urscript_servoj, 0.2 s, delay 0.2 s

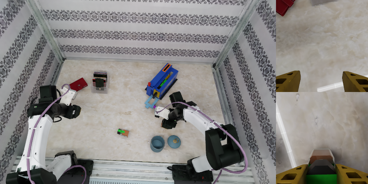R joints 19 87 49 -40 -17 -55, 253 -169 56, 10 33 -94, 97 -25 1, 30. L joints 11 60 55 -57 14 24, 248 316 183, 49 -13 -87, -26 -97 0, 50. Camera -121 -27 954, 53 2 -85, 5 -100 1
servoj([0.3284, 1.5203, 0.8477, -0.6933, -0.2920, -0.9551]) # right
rq_move(173) # right
servoj([0.1993, 1.0430, 0.9593, -1.0026, 0.2437, 0.4217]) # left
rq_move(119) # left

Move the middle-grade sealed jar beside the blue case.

servoj([0.3261, 1.4915, 0.9302, -0.8007, -0.2729, -0.8935]) # right
rq_move(255) # right
